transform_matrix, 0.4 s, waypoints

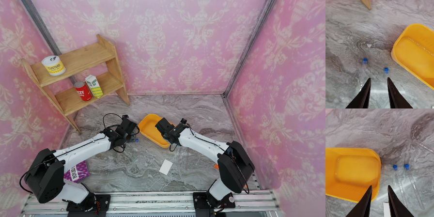R 294 -128 106, 47 -11 -87, -51 -84 -17, 33. L 321 133 104, 58 -1 -81, 4 -100 4, 35. Camera -115 -55 870, 64 -1 -77, -2 -100 0
right matrix: 0.720 -0.508 0.473 0.294 -0.523 -0.845 -0.112 -0.128 0.456 -0.167 -0.874 0.106; gripper: 0.033
left matrix: 0.812 0.043 0.582 0.321 0.058 -0.998 -0.007 0.133 0.580 0.039 -0.813 0.104; gripper: 0.035

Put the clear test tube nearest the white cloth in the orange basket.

right matrix: 0.922 -0.299 0.248 0.245 -0.288 -0.954 -0.078 -0.165 0.260 0.001 -0.966 0.069; gripper: 0.034
left matrix: 0.950 0.183 0.252 0.266 0.176 -0.983 0.052 0.091 0.257 -0.005 -0.966 0.067; gripper: 0.034
